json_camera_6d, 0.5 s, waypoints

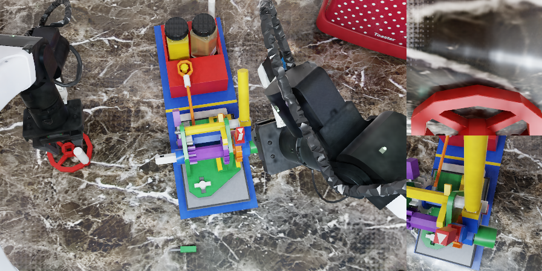R 98 -3 682, -29 -11 95, 93 -28 25, 39. L -258 19 884, 6 57 82, 98 -19 6, 43. Camera 853, -1 -36 -93
{"right": {"position": [0.098, -0.003, 0.682], "rotation": [-0.235, -0.955, -0.183, 0.928, -0.276, 0.249], "gripper": 0.039}, "left": {"position": [-0.258, 0.019, 0.884], "rotation": [-0.192, -0.797, 0.573, 0.980, -0.191, 0.063], "gripper": 0.043}}

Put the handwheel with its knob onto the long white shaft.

{"right": {"position": [0.098, -0.003, 0.682], "rotation": [-0.237, -0.954, -0.183, 0.928, -0.278, 0.249], "gripper": 0.040}, "left": {"position": [-0.257, 0.020, 0.887], "rotation": [-0.191, -0.791, 0.581, 0.980, -0.190, 0.064], "gripper": 0.044}}
